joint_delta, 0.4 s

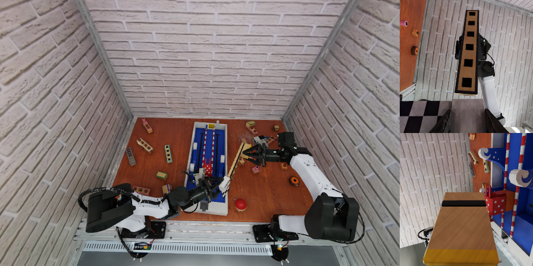R joints -7 77 59 -45 -71 29, 279 -160 244, 18 94 -28, -10 -27 -96, 31. L joints -69 79 18 69 -5 -103, 151 -43 230, 44 -89 13, 17 22 96, 37. Camera -118 50 890, 63 1 -78, 2 -100 1

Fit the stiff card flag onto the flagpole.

R500500500500500500469 L500506511500500494463
